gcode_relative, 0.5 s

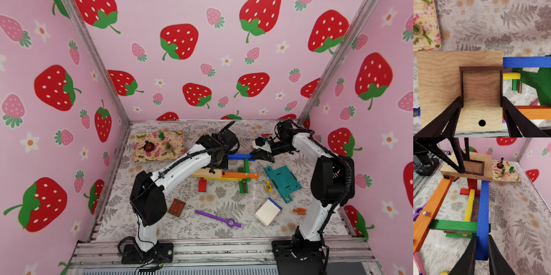R 371 -159 159, 5 83 -56, 100 0 8, 21. L 317 30 184, 36 -3 -93, -7 -100 0, 68. Camera -107 71 893, 63 -1 -78, -2 -100 0

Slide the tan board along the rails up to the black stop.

T1 G91 G1 X-3.4 Y0.3 Z-0.1 A0.2 B0.5 C0.1 S0.0
T2 G91 G1 X8.8 Y9.5 Z6.0 A1.1 B-1.1 C0.7 S82.7
